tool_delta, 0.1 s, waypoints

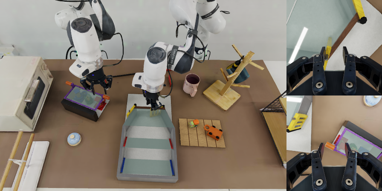R -196 696 510, 1 100 -8, -99 0 -10, 50. L 48 784 491, -1 100 1, -52 -1 85, 38. Camera 886, 1 82 58, 100 -1 0

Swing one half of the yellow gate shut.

R500500500499501501499 L479518497502499517499
